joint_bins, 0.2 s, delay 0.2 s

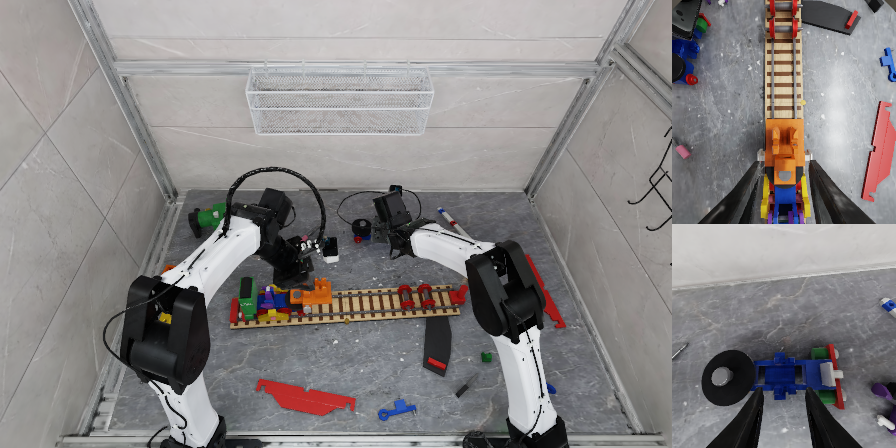R joints 28 130 95 -14 19 24, 542 -85 75, 71 0 -71, -6 -100 -6, 40. L joints -17 102 83 -60 28 66, 334 118 153, 3 -50 -86, -100 -6 0, 46. Camera -120 65 888, 64 -1 -77, 0 -100 1

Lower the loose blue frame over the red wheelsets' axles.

127 134 134 129 127 127 108 128 128 128 128 128 128 125
